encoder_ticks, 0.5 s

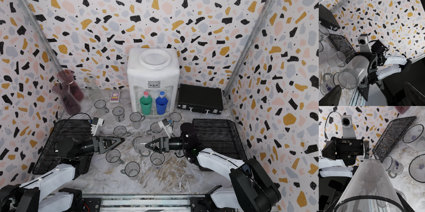R joints 31 77 30 30 -56 45, 218 -18 193, 5 98 -17, 50 -17 -85, 70. L joints -9 64 14 66 67 -77, 209 111 245, 23 -97 12, -48 -1 88, 98. Camera -127 -31 872, 65 -3 -76, -1 -100 4
2402,2924,2393,2385,1405,2565,70,1945,2778,2208,2797,2810,1173,98

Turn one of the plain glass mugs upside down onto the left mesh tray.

2423,2975,2472,2554,1381,2581,53,1945,2778,2210,2793,2808,1176,98
